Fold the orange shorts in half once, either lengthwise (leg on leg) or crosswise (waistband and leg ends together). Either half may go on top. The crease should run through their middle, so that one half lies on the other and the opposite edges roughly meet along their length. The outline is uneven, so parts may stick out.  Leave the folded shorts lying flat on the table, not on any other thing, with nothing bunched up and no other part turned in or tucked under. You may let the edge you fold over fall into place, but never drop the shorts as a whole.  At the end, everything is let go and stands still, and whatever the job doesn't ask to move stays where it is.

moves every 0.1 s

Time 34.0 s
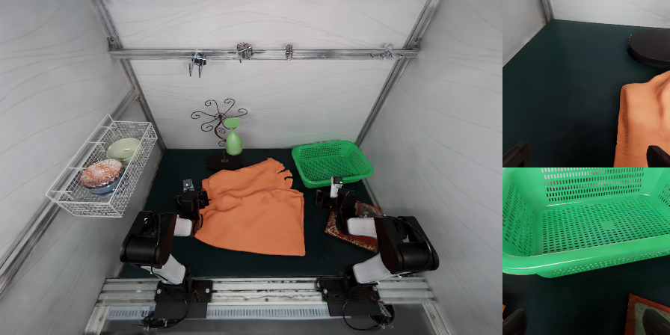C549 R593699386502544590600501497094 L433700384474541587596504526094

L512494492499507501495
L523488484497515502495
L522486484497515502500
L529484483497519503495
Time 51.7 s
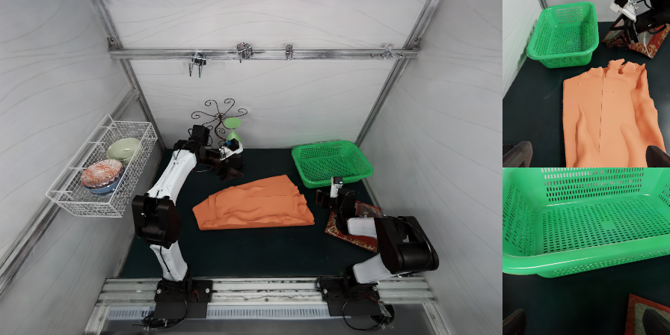C549 R593699386502544590600501497094 L492651385585550517513511401093

hold
hold
hold
hold
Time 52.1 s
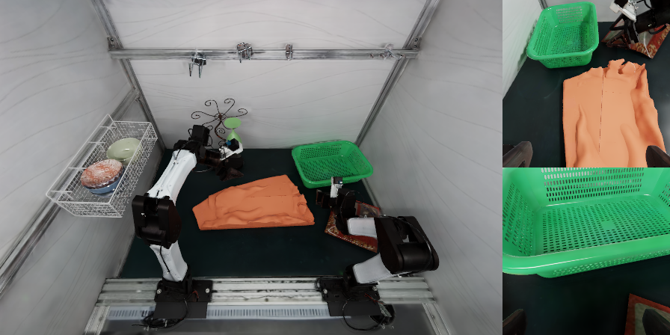C549 R593699386502544590600501497094 L492651385585550517513511401093

done
